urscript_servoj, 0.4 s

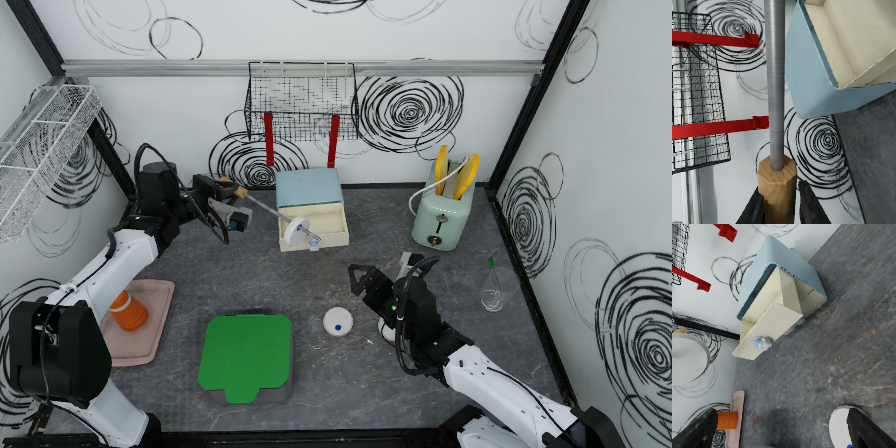R joints 31 59 27 11 2 61, 302 -130 173, 82 44 -37, -4 -59 -81, 89. L joints -6 97 77 -5 30 102, 485 163 267, 73 -59 -35, -27 22 -94, 22. Camera -132 -48 895, 63 -2 -77, -2 -100 1
servoj([0.5349, 1.0262, 0.4673, 0.1849, 0.0308, 1.0717]) # right
rq_move(3) # right
servoj([-0.1070, 1.6879, 1.3510, -0.0893, 0.5180, 1.7847]) # left
rq_move(192) # left

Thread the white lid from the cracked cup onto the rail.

servoj([0.4736, 0.9705, 0.4671, -0.1014, -0.0053, 0.7056]) # right
rq_move(0) # right
rq_move(255) # left
